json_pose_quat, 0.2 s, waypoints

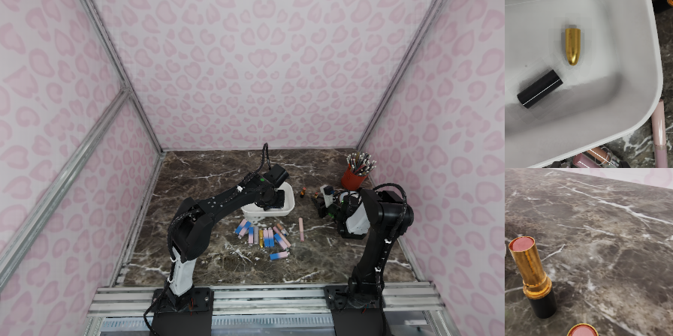R 404 -250 21, 79 50 -35, 53 -85 -1, 16. L 321 -43 123, 25 -32 -92, -23 -94 26, 34. Camera -113 63 883, 63 -1 -77, -2 -100 1
{"right": {"position": [0.404, -0.250, 0.021], "rotation": [0.161, -0.792, -0.221, -0.546], "gripper": 0.016}, "left": {"position": [0.321, -0.043, 0.123], "rotation": [0.148, 0.974, -0.096, 0.142], "gripper": 0.034}}

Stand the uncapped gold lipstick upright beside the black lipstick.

{"right": {"position": [0.408, -0.246, 0.016], "rotation": [0.161, -0.789, -0.221, -0.551], "gripper": 0.000}, "left": {"position": [0.277, -0.016, 0.138], "rotation": [0.095, 0.985, -0.064, 0.127], "gripper": 0.035}}
